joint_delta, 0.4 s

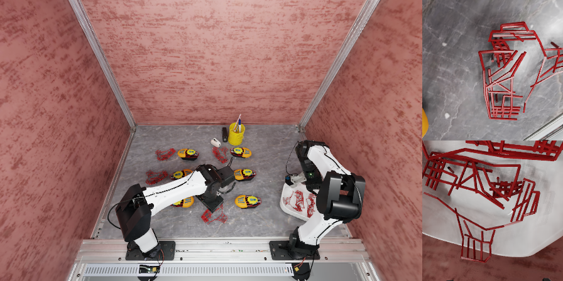R joints -11 100 75 -84 31 -82, 224 -434 122, -36 -48 -80, 92 -29 -25, 55. L joints -56 95 76 -71 0 -11, 160 58 113, -1 0 -100, -71 -70 1, 56. Camera -113 59 888, 63 -1 -77, 0 -100 1

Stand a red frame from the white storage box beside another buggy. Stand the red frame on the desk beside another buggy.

R495500511464504490501 L499501502500500495501
